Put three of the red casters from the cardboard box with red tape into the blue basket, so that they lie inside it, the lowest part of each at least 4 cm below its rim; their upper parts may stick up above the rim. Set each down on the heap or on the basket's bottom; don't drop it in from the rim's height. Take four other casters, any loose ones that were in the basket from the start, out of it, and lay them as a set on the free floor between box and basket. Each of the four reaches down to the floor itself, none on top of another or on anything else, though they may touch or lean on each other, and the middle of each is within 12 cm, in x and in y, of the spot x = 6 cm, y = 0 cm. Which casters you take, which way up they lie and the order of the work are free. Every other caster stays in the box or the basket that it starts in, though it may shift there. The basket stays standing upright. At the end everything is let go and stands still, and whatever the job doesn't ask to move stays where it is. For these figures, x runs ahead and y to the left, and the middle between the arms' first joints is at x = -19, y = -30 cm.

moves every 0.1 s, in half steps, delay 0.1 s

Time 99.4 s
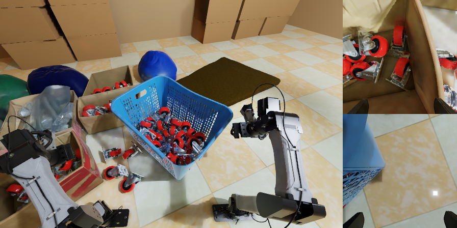C547 R587637345496588547600501506092 L380644314476588542584498554077

L432516441483444489500
L438516442483446491500
L448516446485452491500
L455516453485458491500
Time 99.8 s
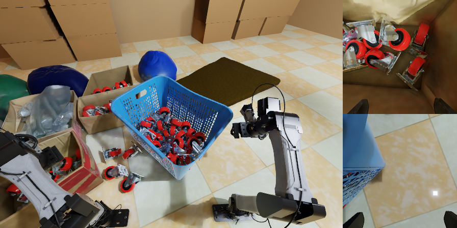C547 R587637345496588547600501506092 L370644307471590531567496574077

L468516464486470493500
L472516468486474493500
L476516468486476493500
L474516466486478493500
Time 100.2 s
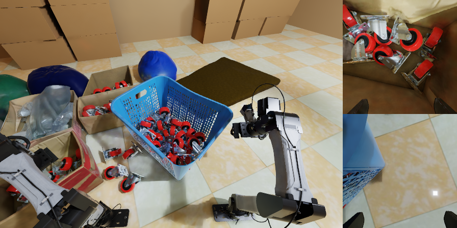C547 R587637345496588547600501506092 L366644304469592526557496582077

L476516466486478493500
L478516468486480493500
L478516470486480493500
L478516470486480493500
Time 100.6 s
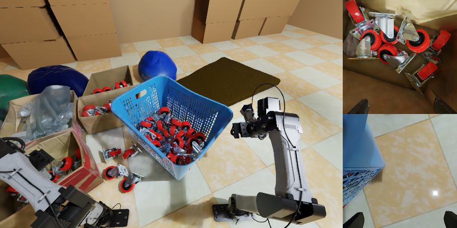C547 R587637345496588547600501506092 L363645302469592522550496586077

L484516473488484495500
L488514477488488495500
L491514479488490495500
L491514479488492495500
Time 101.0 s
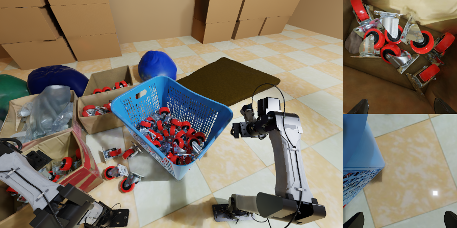C547 R587637345496588547600501506092 L362645300469593521546496589077

L493516479488492495500
L493516481488492495500
L493516481488492495500
L493516481488492495500
L493516481488494495500
L493516481488494495500
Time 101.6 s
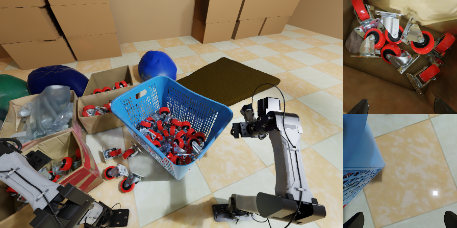C547 R587637345496588547600501506092 L362645300469593521545496589077

L493516481488494495500
L493516481488494495500
L493516481488494495500
L493512485490494497500
L497508490492496499500
L498504494
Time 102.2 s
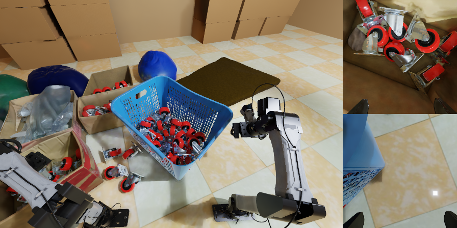C547 R587637345496588547600501506092 L361646298470594516544498590077

L500502496
hold
hold
hold
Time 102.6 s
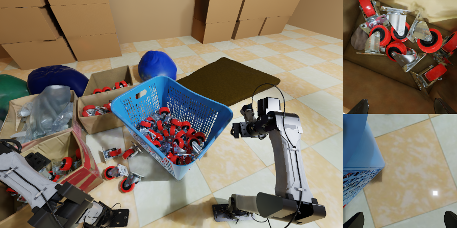C547 R587637345496588547600501506092 L361646298469594515543500590077

hold
hold
hold
hold
L493524520505490492515
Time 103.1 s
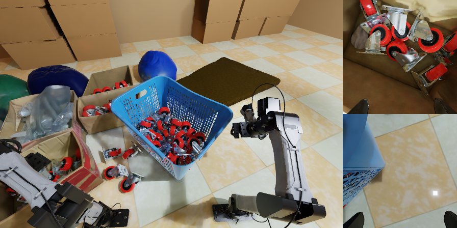C547 R587637345496588547600501506092 L361646298470594514543500591077

L485546537507480484515
L485552541507476482507
L487564545508472478500
L491572549510470477500
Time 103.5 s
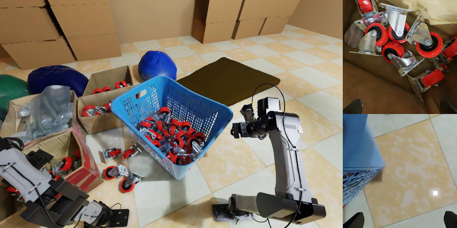C547 R587637345496588547600501506092 L358651302474595514534496594091

L493568546510472479500
L497574548510470475500
L496574552512468475500
L499572550510470477500
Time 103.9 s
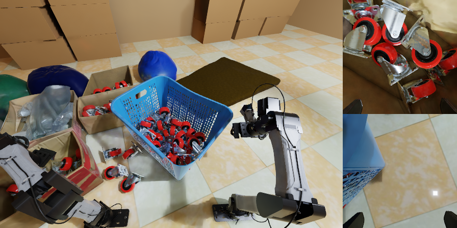C547 R587637345496588547600501506092 L354660308480597513519491598091

L503578550510470475500
L502580552512470475500
L503578550510470475500
L507584549510472475500
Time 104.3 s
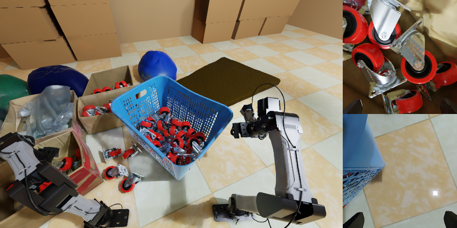C547 R587637345496588547600501506092 L352671316486598514503486599091

L507584549510474479500
L509582543508476478500
L514572533505480480500
L514564523505488484500
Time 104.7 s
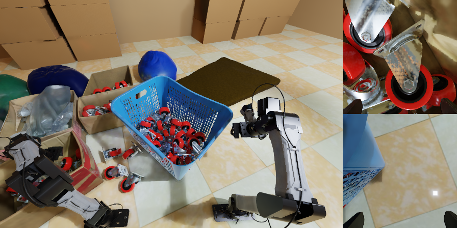C547 R587637345496588547600501506092 L349682323492598516488483598091

L517556517503494488500
L517550513503498490500
L519548509501500490500
L518542507501502492500
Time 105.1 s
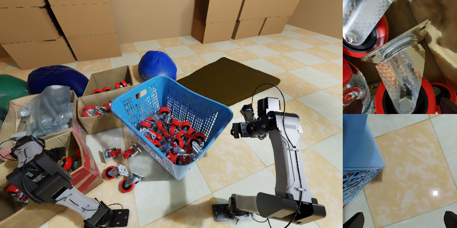C547 R587637345496588547600501506092 L349688325493598517483482597091

L518540507501502492500
L518538507501502492500
L518538507501502492500
L518540507501502492500
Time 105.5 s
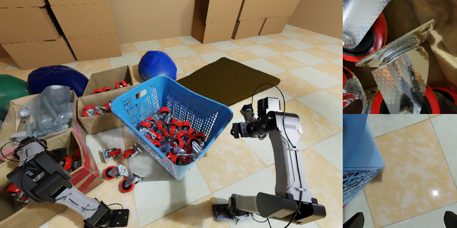C547 R587637345496588547600501506092 L349691326494598517482482597091

L520534505501502492500
L520528503501502492500
L520522503500502494500
L518522503502504494500
